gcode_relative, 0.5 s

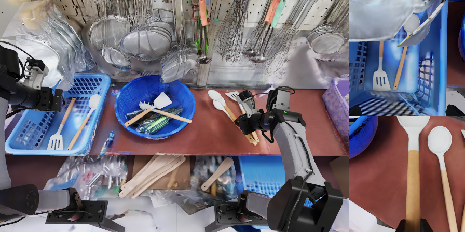R 307 -301 163, 52 33 -79, 47 -88 -6, 17. L 276 359 306, 48 2 -87, 0 -100 -3, 92. Camera -119 -38 825, 56 -1 -83, 1 -100 2

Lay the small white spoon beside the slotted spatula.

T1 G91 G1 X11.6 Y-27.3 Z-86.3 A-1.6 B-1.1 C10.2 S0.0
